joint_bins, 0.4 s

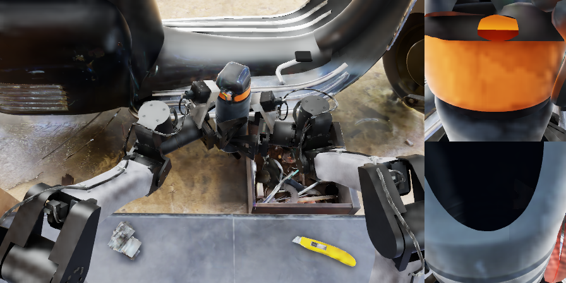R joints 15 114 62 44 -65 -3, 417 -2 180, 19 98 -5, 98 -19 -9, 76. L joints -21 100 55 45 38 -1, 420 0 245, 51 -86 -1, -86 -51 2, 73. Camera -17 25 807, 53 2 -85, 2 -100 -2

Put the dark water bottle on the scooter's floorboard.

128 129 128 130 127 129 94 128 128 128 128 128 128 87
